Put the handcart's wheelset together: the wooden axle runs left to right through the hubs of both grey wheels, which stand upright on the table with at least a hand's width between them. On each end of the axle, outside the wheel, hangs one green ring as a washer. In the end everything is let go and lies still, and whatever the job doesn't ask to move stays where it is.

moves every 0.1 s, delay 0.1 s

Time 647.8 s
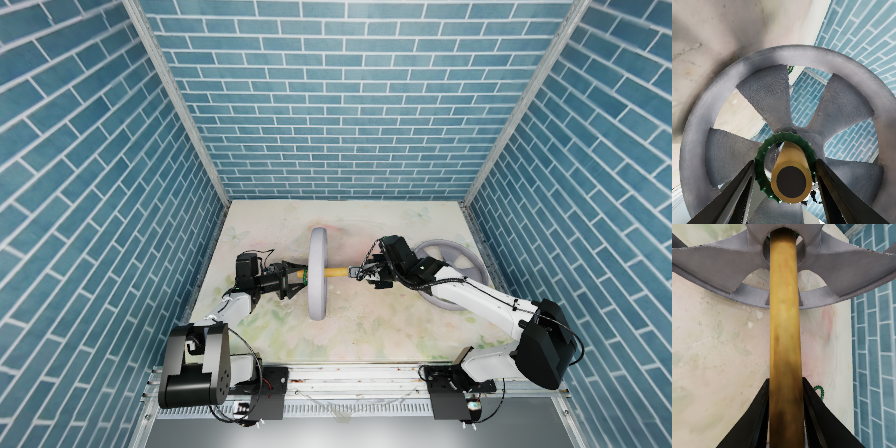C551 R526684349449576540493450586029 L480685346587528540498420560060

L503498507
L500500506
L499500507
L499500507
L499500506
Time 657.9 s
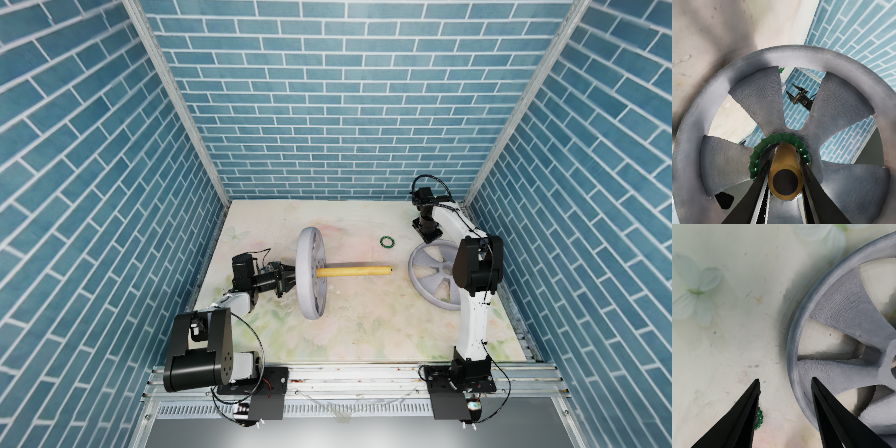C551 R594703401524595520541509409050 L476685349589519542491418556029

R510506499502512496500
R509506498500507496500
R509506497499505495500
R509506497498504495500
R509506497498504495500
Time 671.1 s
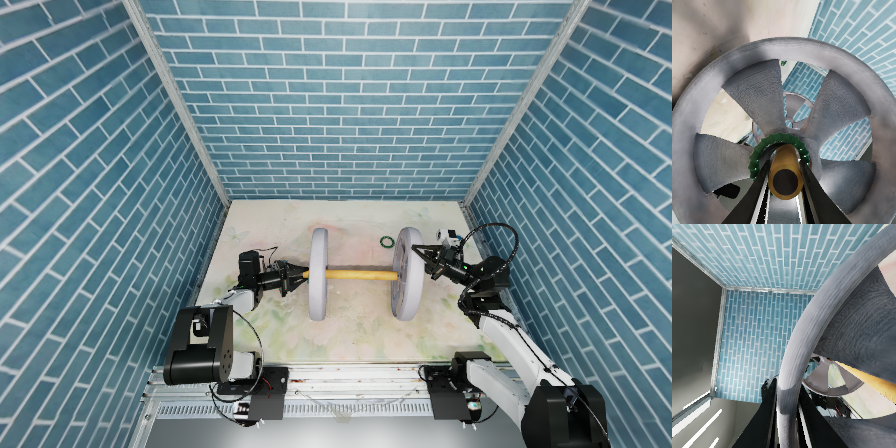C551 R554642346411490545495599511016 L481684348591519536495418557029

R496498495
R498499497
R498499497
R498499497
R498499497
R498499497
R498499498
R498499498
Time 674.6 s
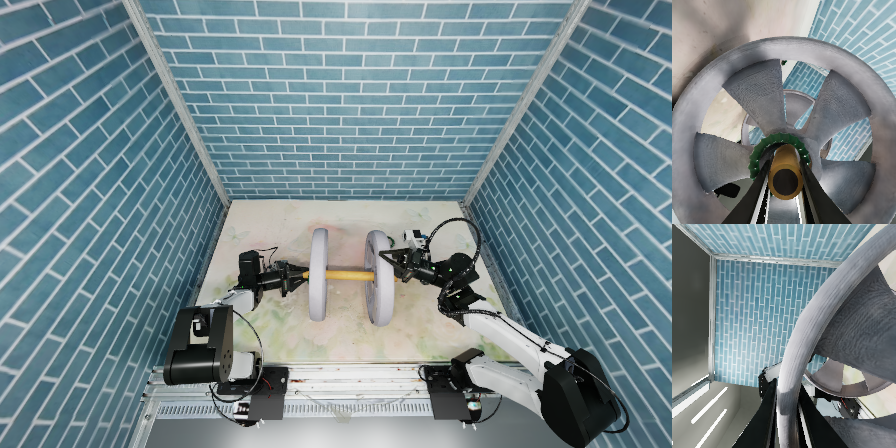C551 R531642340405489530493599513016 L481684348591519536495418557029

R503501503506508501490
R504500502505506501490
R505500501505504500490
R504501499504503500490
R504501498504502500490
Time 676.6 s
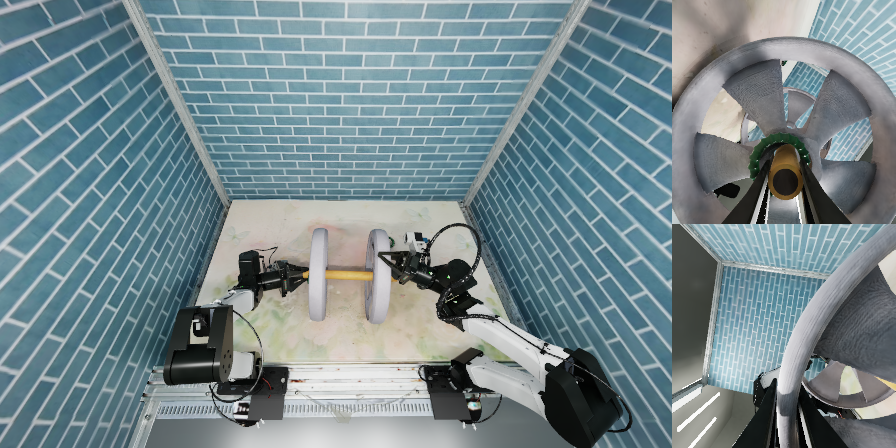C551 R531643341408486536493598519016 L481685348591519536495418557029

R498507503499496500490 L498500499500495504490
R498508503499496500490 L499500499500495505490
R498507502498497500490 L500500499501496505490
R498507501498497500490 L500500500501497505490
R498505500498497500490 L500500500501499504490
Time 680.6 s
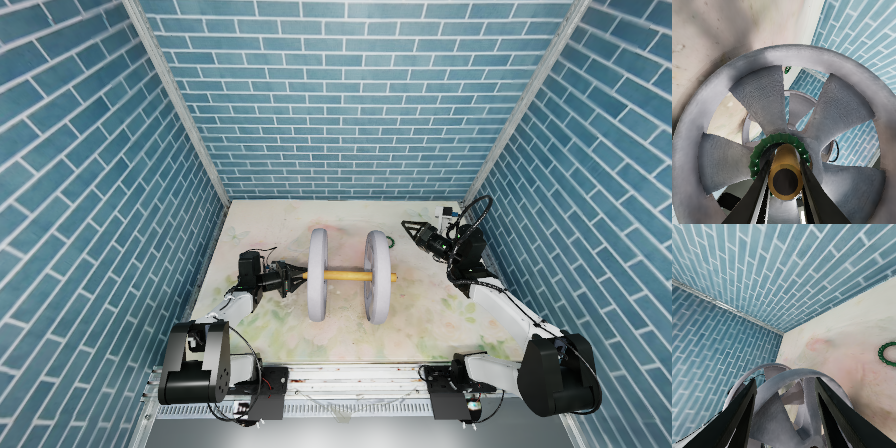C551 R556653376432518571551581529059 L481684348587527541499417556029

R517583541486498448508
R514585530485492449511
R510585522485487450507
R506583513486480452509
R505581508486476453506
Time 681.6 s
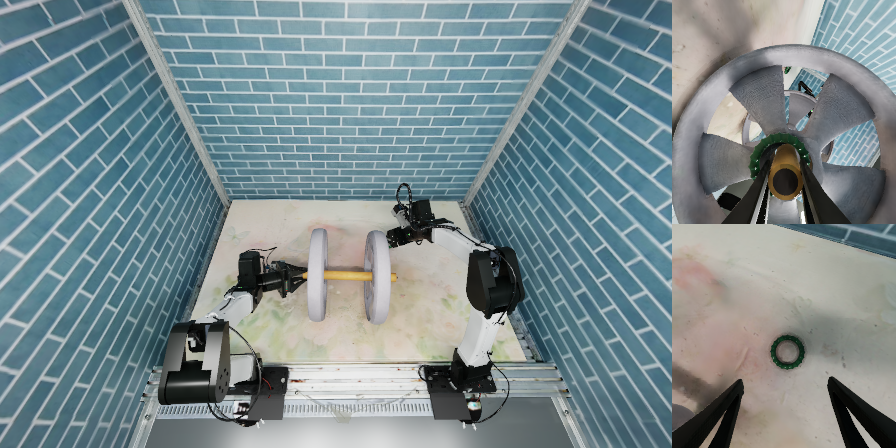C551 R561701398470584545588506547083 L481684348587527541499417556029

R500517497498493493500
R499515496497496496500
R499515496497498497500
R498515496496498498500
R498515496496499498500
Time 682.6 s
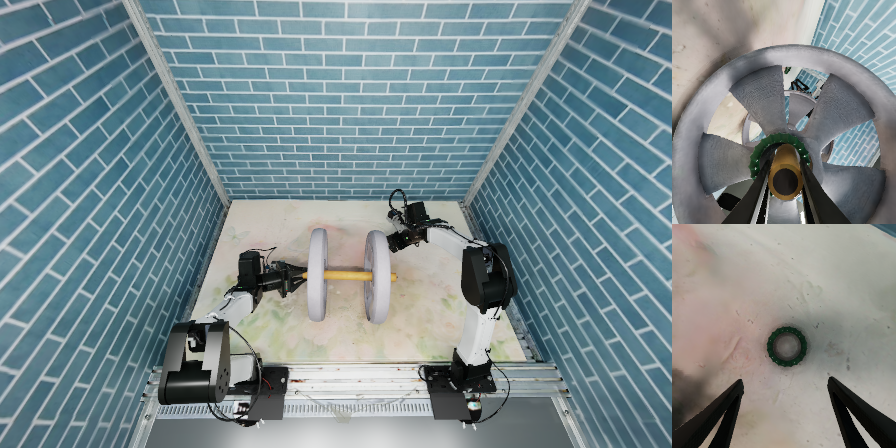C551 R561707396474588540584500554083 L481684348587527541499417556029

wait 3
R499503502
R499506504
R497515509
R495523513
R493527516
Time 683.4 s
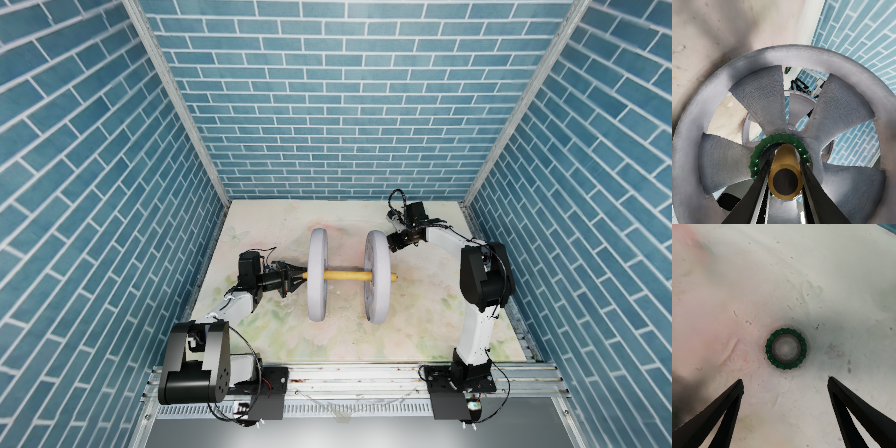C551 R561709398474588539584500554083 L481684348587527541499417556029

R491526516
R491518515503500501500
R492511514504501502500
R495505512504501502500
R497503510503501502500
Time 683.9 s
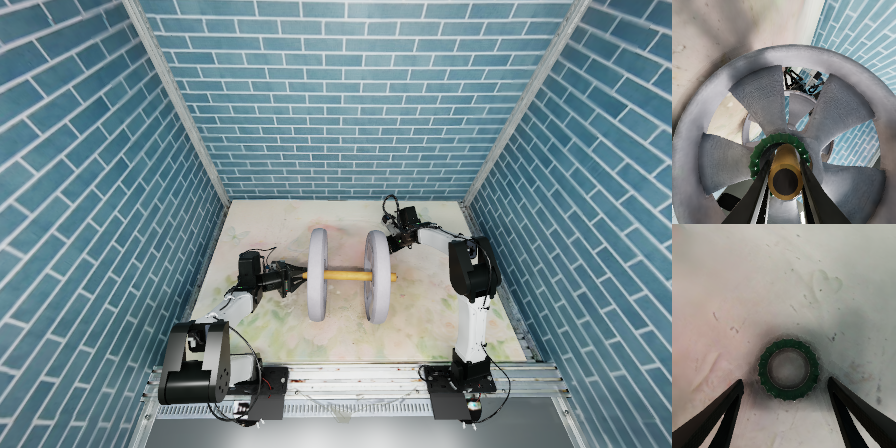C551 R559719401474589538583500555083 L481684348587527541499417556029

R497501508502501501500
R498500506
R498500504
R499501502
R499502501
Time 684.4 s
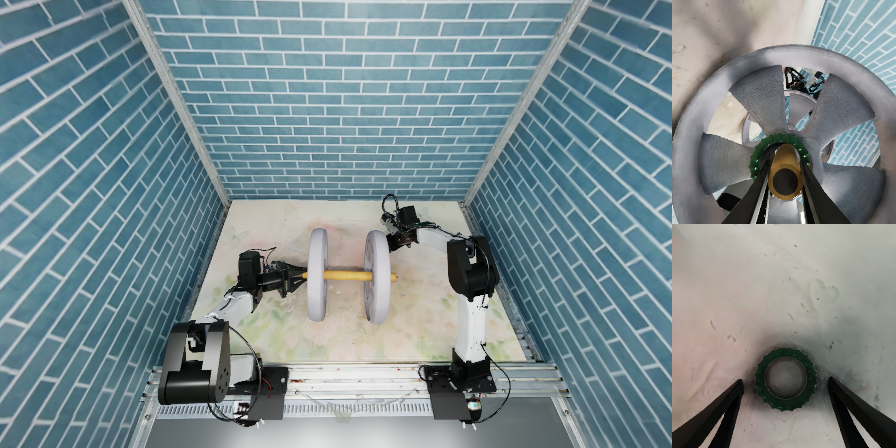C551 R558719403474588540583500555083 L481684348587527541499417556029

R499502501
R499502501500501501495
R500502500500501501495
R500501499500501501493
R500501499500501501493
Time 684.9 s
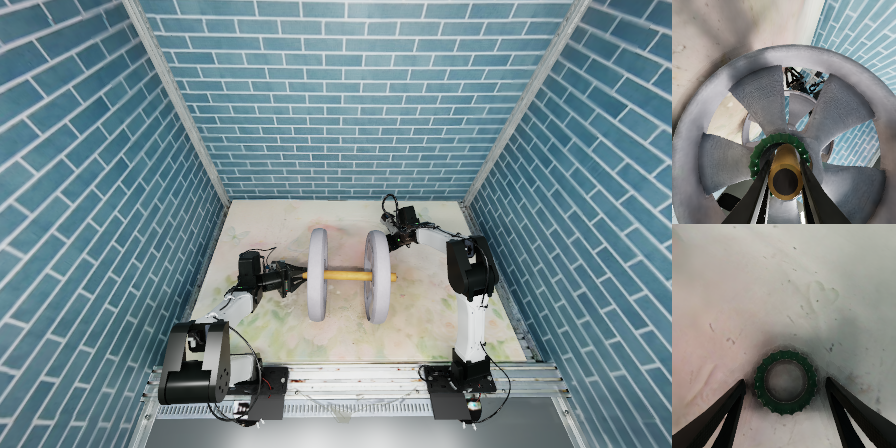C551 R558719404474587541584500555078 L481684348587527541499417556029

R500501498500500500493
R500502497499500500493
R501502497499500500493
R501502497499500500493
R500502497499500500493
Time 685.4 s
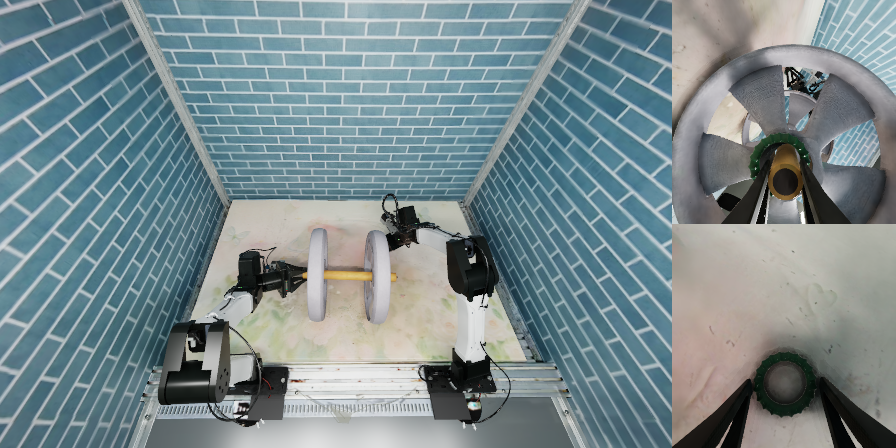C551 R558719404473587541584500554065 L481684348587527541499417556029

R500500498500500500493
R500499500500500500493
R500499499500500500495
R500499499500500500495
R506497499499503501506
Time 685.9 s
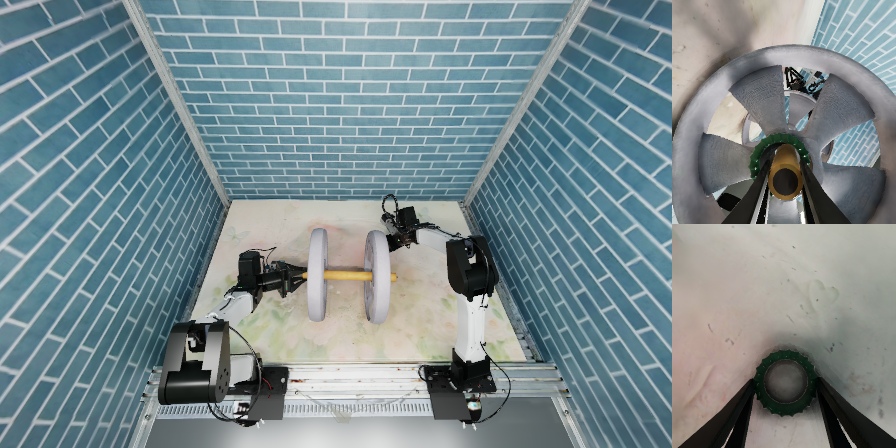C551 R558720404474587541584500554061 L481684348587527541499417556029

R511494499499506503500
R523487497498514508500
R533480494497521513500
R543469489495530520500
R545458487496534525500
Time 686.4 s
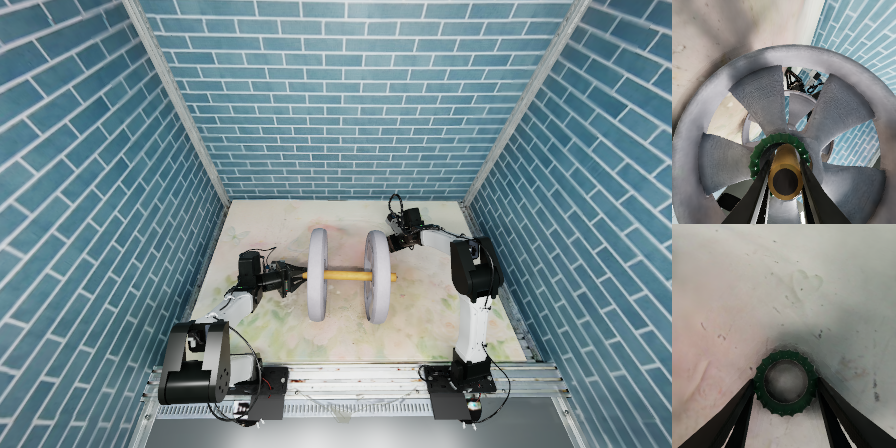C551 R563719402473587542590508543061 L481684348587527541499417556029

R534448482499535531500
R522441480501533536500
R511440477502531539500
R504441475503528542500
R498444469502525544500
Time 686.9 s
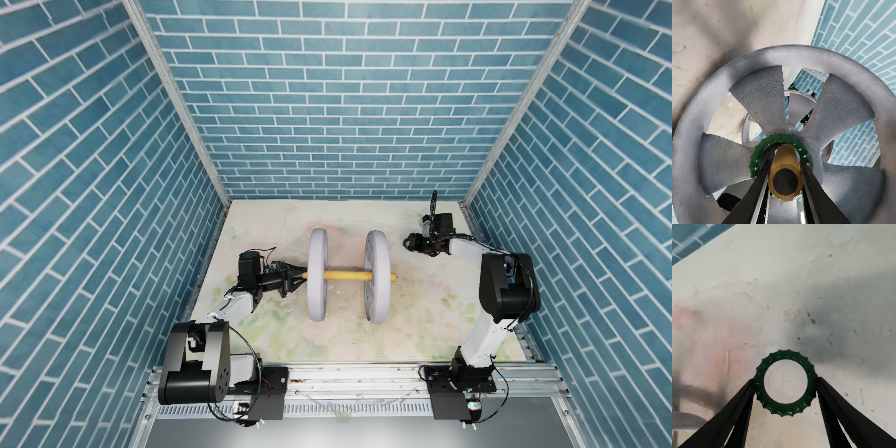C551 R577705391464579549591542499061 L481684348587527541499417556029

R493446465501523546500
R486448462499519547500
R481449459498516548500
R475454455494512548500
R471459451492508548500
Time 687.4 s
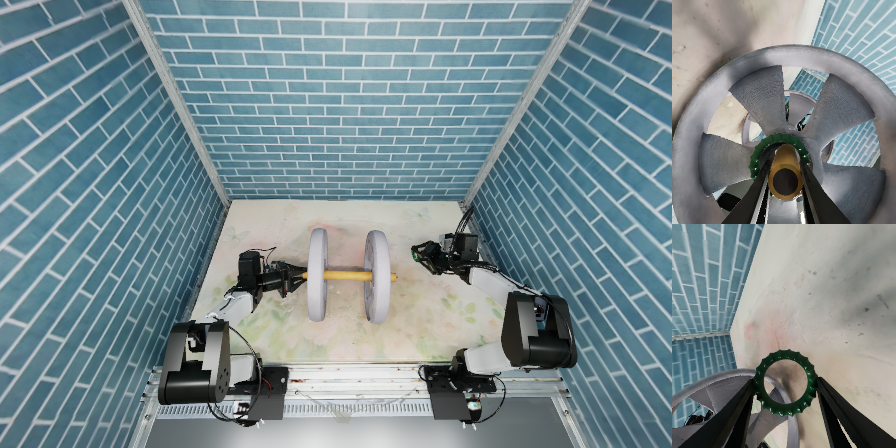C551 R575692373443558558552580470061 L481684348587527541499417556029

R466465452488504546500
R464470454485500543500
R465474463485497535500
R465477470486494528500
R472480481491494519500
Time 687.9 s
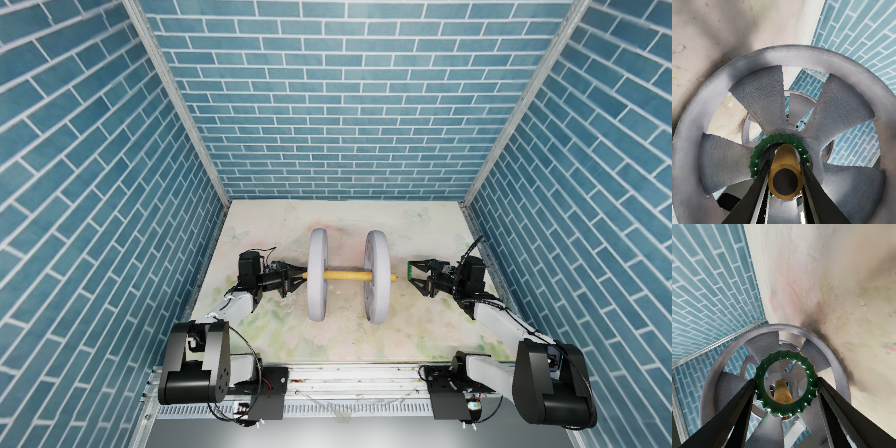C551 R564686353424537553505585448061 L481684348587527541499417556029

R480483488496494512500
R488485494500496507500
R492487497503497504500
R495488499505497502500
R497488500506498501500
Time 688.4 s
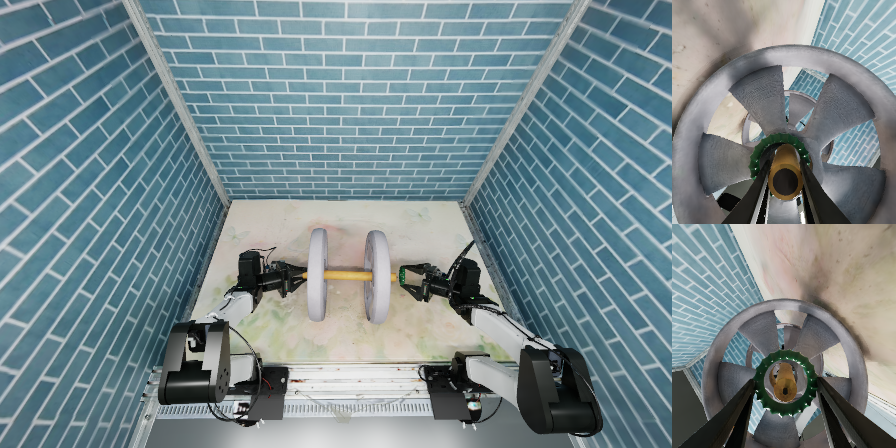C551 R557685348417532546497579439061 L481684348587527541499417556029

R498488501506498501500
R498489501506498500500
R498489501506498500500
R499490501505499500500
R499491501505499500500
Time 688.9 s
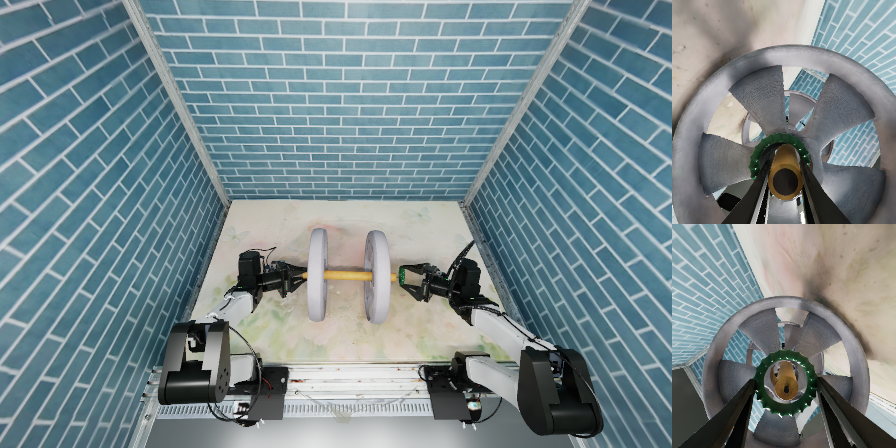C551 R557683348416531545497580440061 L481684348587527541499417556029

R500494501503499500500
R500497501
R500498501
R500499502
R501499502
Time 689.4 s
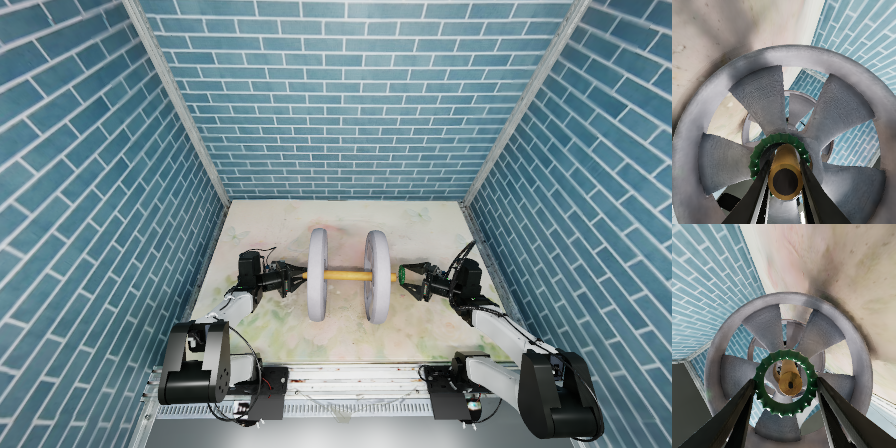C551 R557682348416529545497582443061 L481684348587527541499417556029

R501499502
R501499502
hold
hold
hold
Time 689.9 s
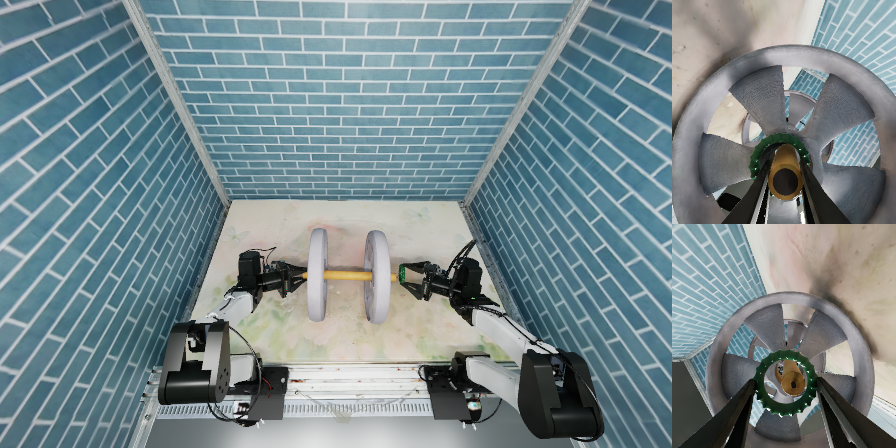C551 R557681348416529545498583444061 L481684348587527541499417556029

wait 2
R498502499
R497501498
R495501497500498500500
R492501495500497500500
R490501493500496500500
R488501492500495500500
R488501493500495500500
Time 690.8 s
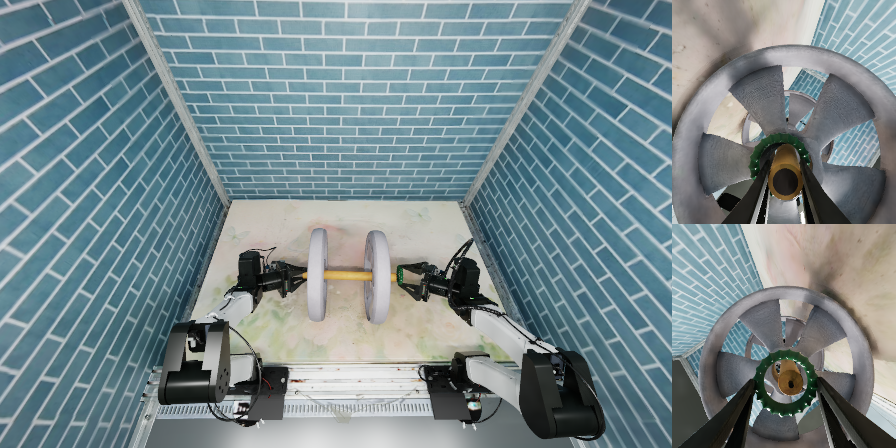C551 R554681347414529542500582443061 L481684348587527541499417556029

R488500494499495500500
R488500497499496500500
R488500500499496500500
R487501501498495500500
R487501502498495500500
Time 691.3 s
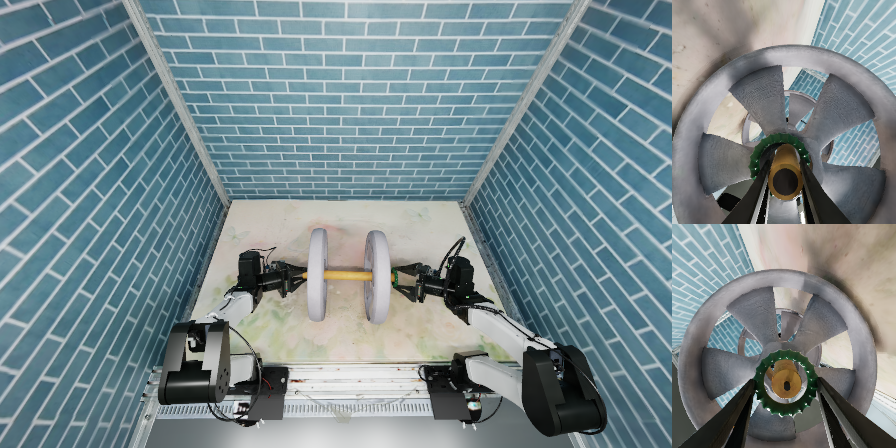C551 R550682345411529536504582442061 L481684348587527541499417556029

R487501501498495500500
R487502499498495500500
R490502498498496500500
R492502498
R496501499
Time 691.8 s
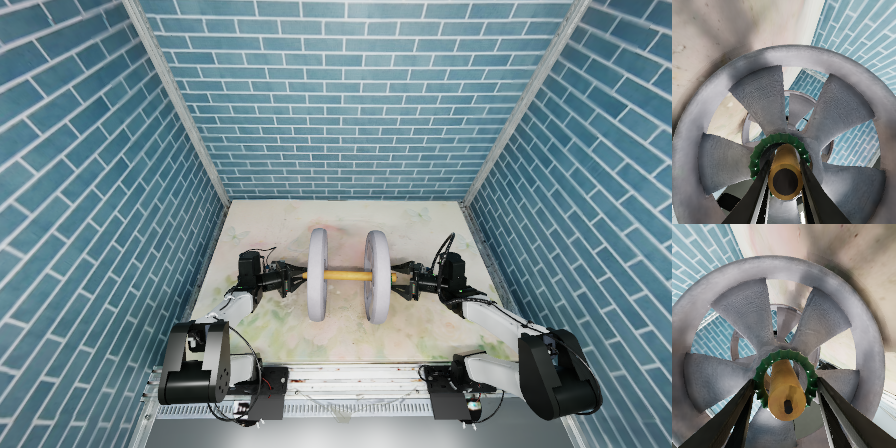C551 R545682346410531530507580440061 L481684348587527541499417556029

R497501499
hold
hold
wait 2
R499500500500500500529
R499499500500500500529
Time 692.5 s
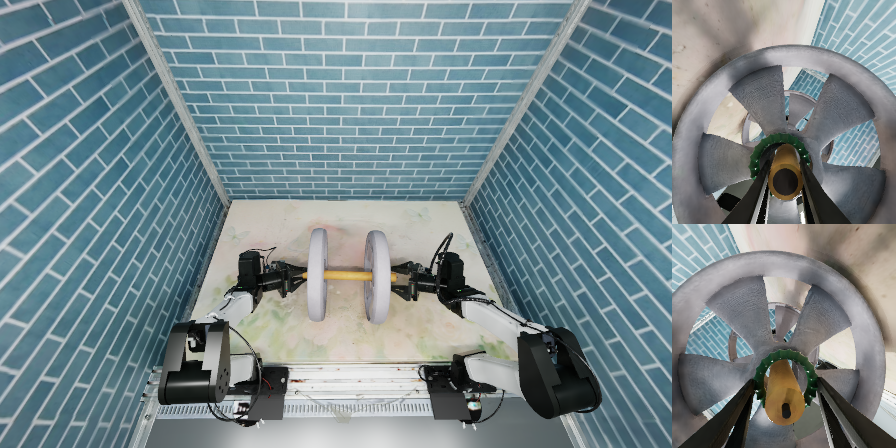C551 R544683345409531529508579440066 L481684348587527541499417556029

R500499501500500500517
hold
hold
hold
hold
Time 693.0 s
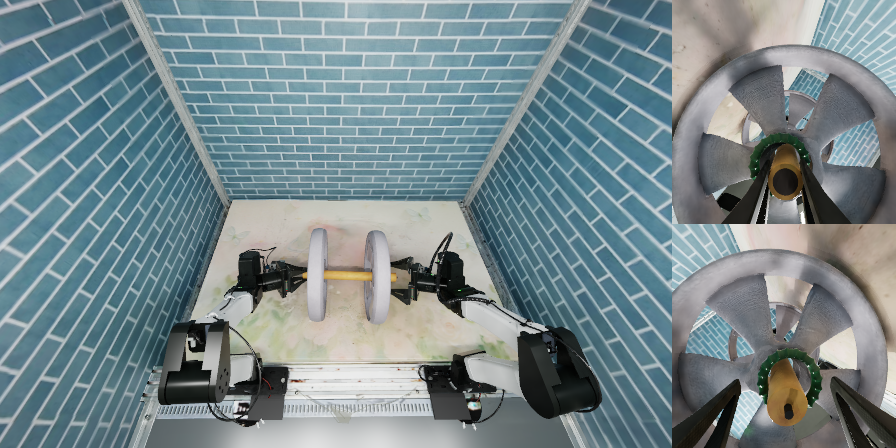C551 R544682345409531528508580440089 L481684348587527541499417556029

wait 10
L500500500500500500514
L500500500500500500509
L500500500500500500507
L501497502
L501497502
L501497502
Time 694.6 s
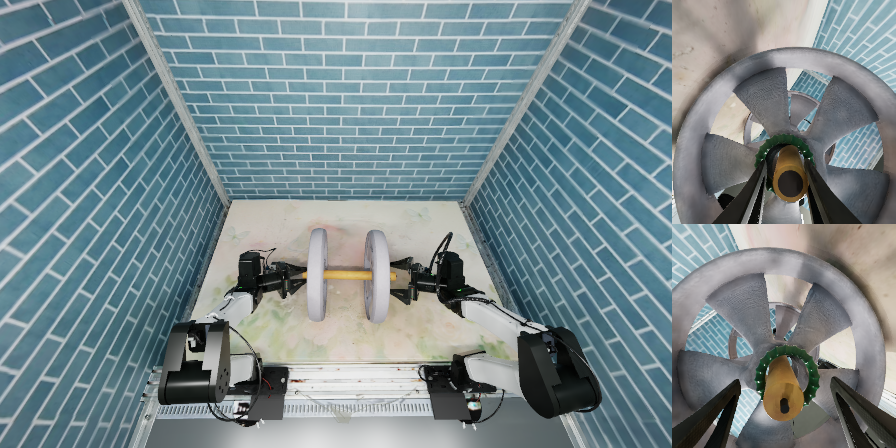C551 R544683345409531528508579440089 L481685348587528541499418558037

L500497502
L500497502
L500497502
L501497502
L501497502
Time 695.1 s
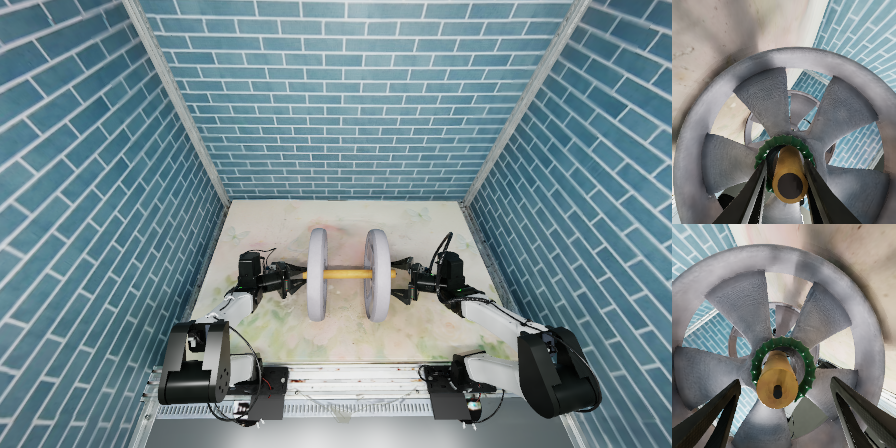C551 R544683345409531528508579440089 L481685348587528541499418558037

L500497502
L500497502
L500497502
L501497501
L500497501
L500497501
L500497501
L500497501
L500497501
L500497501
L500496502
L500495502
L500495503
L501495503
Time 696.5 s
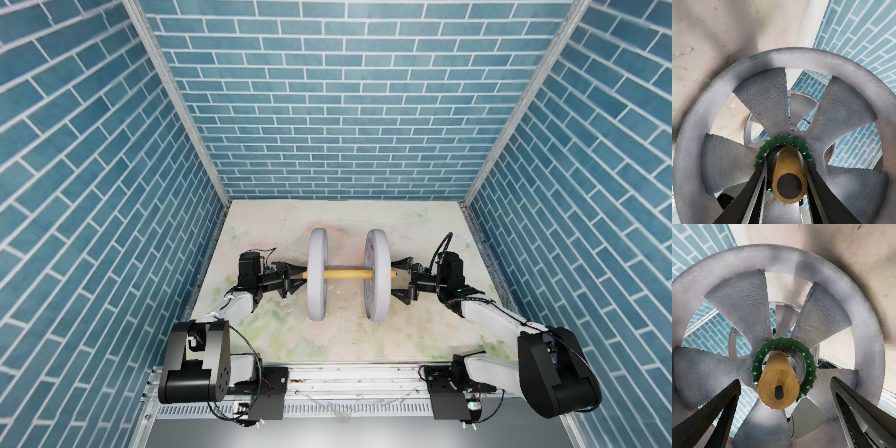C551 R544683345409531528508579440089 L481685348587528541499419558037

L501495502502501500500
L500496502502501500508
L500497502502500500508
L500497501502500500505
L500497501
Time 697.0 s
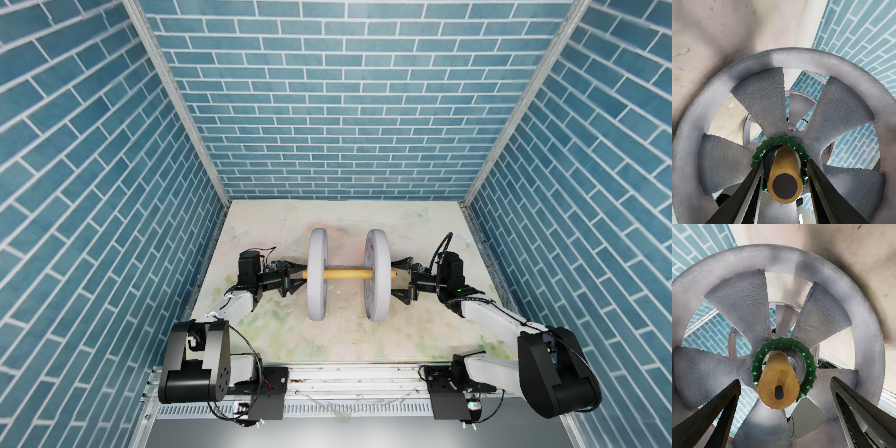C551 R544683345409531528508579440089 L481684348587528541499418558044

L500497501
L500497501
L500497501
L500498501
L500498501
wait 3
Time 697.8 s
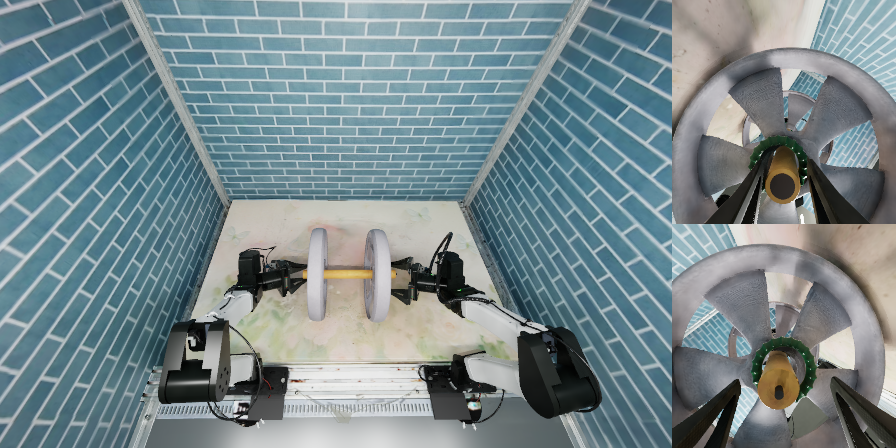C551 R544683345409531528508579440089 L481684349587528542499418557044

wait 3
R502500500500501500500 L499500499
R504501500501502500500
R509501500501504500500 L497500499500499500500
R514501500501506500500 L495501498
R521501499502508500500 L491501498500497500509
R525502498503510500500 L488502498500495500509
R531500500504513500500 L484503497500494500519
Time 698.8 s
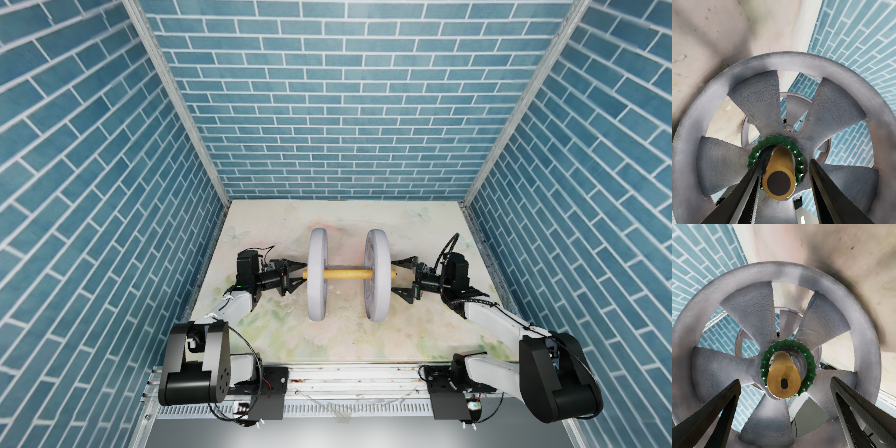C551 R549682347411530535504581441089 L479683349586527544498417555050

R535499503504515500500 L480506496499492500515
R538496505506516500500 L471505499500488500519
R538495506506516499500 L464502501501486500511
R529497503504513499500 L460499504502484500509
R520499501503509499500 L460497505502485500500
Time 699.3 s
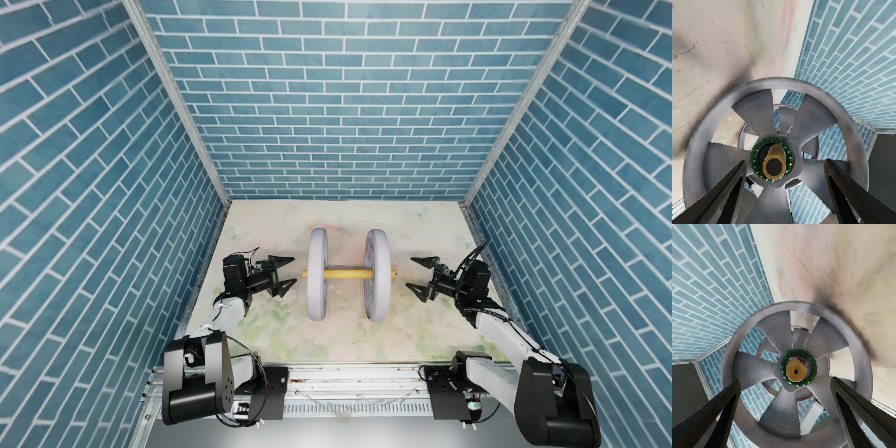C551 R564679350420527554493585448089 L468682351578526558490415551078

R510504498501505500500 L471499502501489500506
R505507497499503500500 L480501500500492500505
R503506497 L491503498499496500507
R502504497 L496504497499498499505
R502504497 L498506497
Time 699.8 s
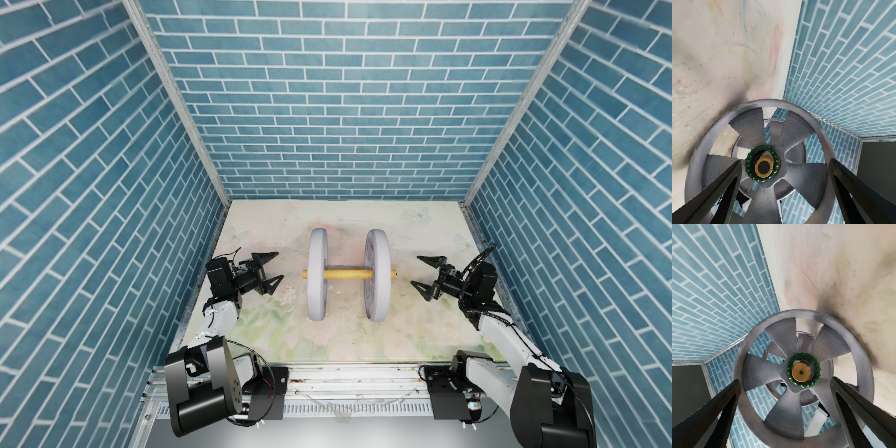C551 R567678351423526559490586450089 L458679353569524568485413546087

R501504497 L499506496
R501504498 L499506496
R501502499 L500506496
L500505497
L500502498
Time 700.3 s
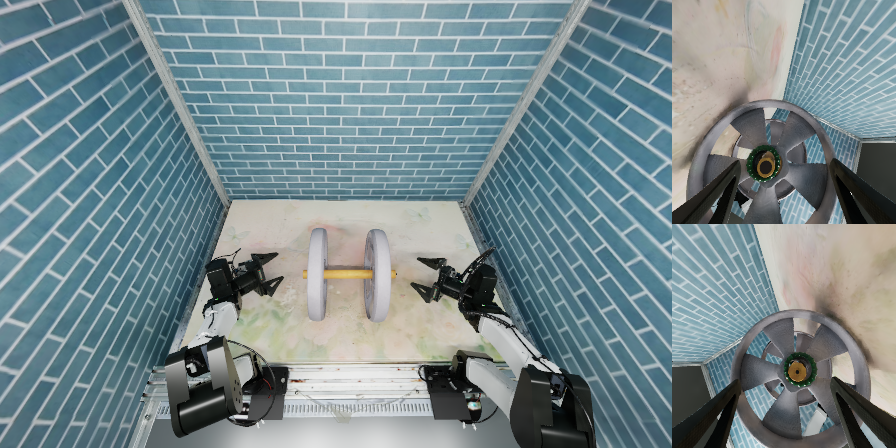C551 R567679350423526559490585449089 L457680352568525569484413547088

hold
hold
hold
hold
hold
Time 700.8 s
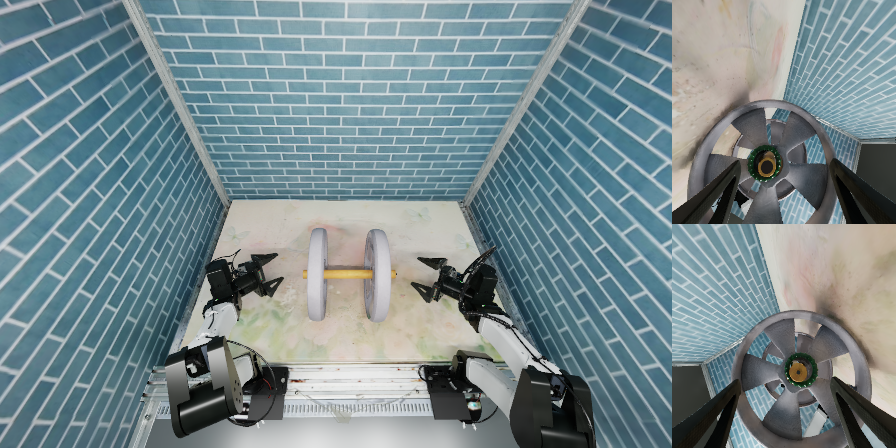C551 R567679350424526559490586450089 L457681352568525569483413547088

hold
hold
hold
hold
hold
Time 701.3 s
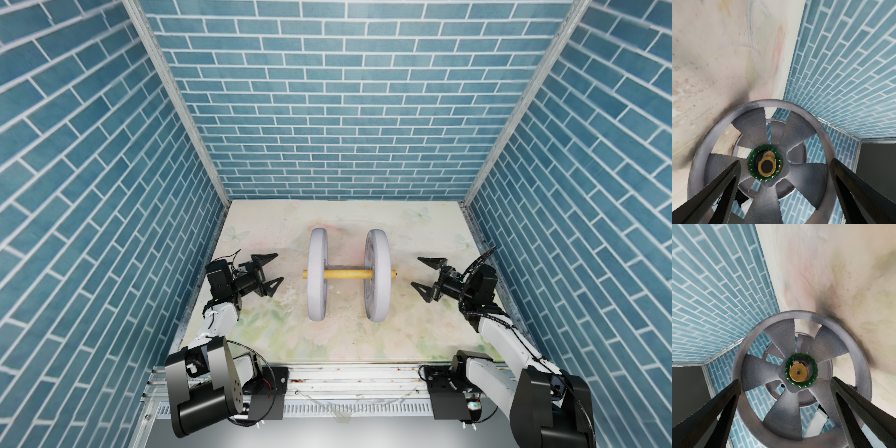C551 R567679350424526560490586450089 L457680352568524569483413547088

hold
hold
hold
hold
hold
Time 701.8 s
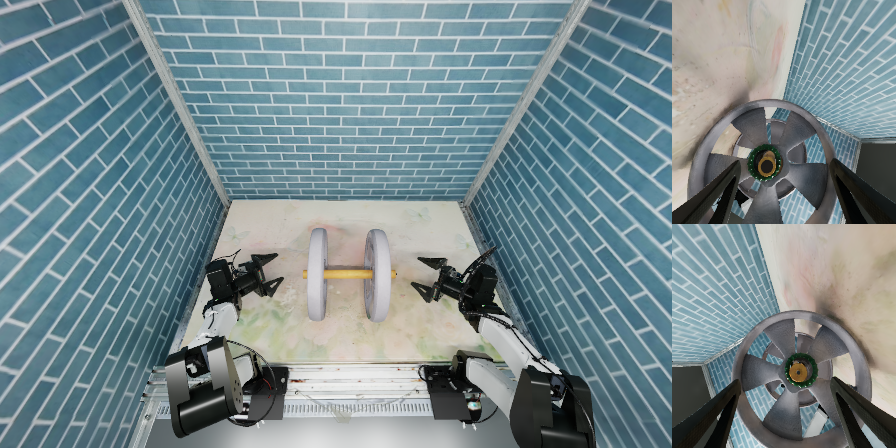C551 R567679350424526560490586450089 L457680352568524569483413547088

done
